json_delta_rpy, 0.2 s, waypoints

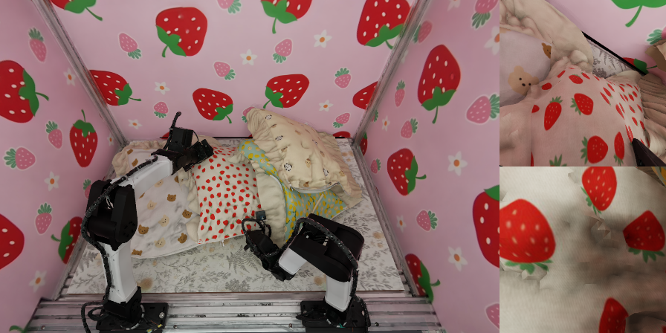R 282 -86 15, 85 15 -50, 18 -98 2, 68. L 535 138 146, 69 -24 -68, 20 -84 50, 89. Camera -123 -48 876, 63 0 -78, -1 -100 0

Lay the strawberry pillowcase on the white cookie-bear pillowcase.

{"right": {"position": {"x": 0.0, "y": 6.7, "z": 6.2}, "rotation": {"roll": 0.2, "pitch": -0.3, "yaw": 0.1}, "grip": 0.73}, "left": {"position": {"x": -0.9, "y": 7.5, "z": -0.8}, "rotation": {"roll": 0.9, "pitch": 0.5, "yaw": 0.6}, "grip": 0.51}}
